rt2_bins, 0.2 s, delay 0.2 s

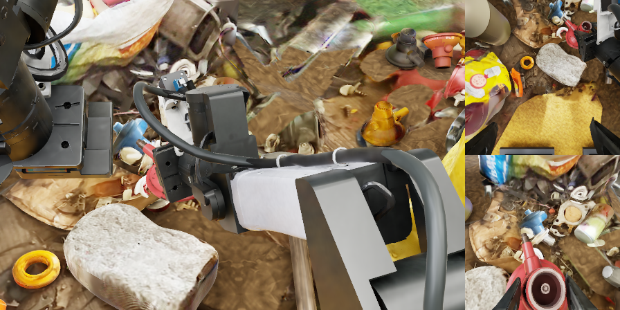R 482 -12 160, 80 29 -53, 39 -92 9, 43. L 276 113 348, 48 -1 -88, 0 -100 1, 92. Camera -125 -2 735, 72 -10 -69, -7 -100 6

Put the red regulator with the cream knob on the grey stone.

0 114 146 123 126 127 134 255 128 128 128 128 128 128 0
